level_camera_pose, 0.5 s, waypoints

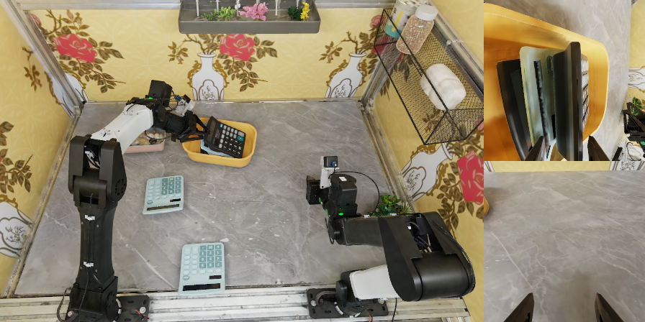R 247 763 460, -9 48 87, 100 4 8, 54. L -117 723 606, 74 65 18, 67 -74 -9, 37. Camera 829, 1 82 57, 100 -2 0
R562691365491548587600504508054 L471681401574565518567426491037

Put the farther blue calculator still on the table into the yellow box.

R546686360489557581598491520034 L469676400573565519568427492038
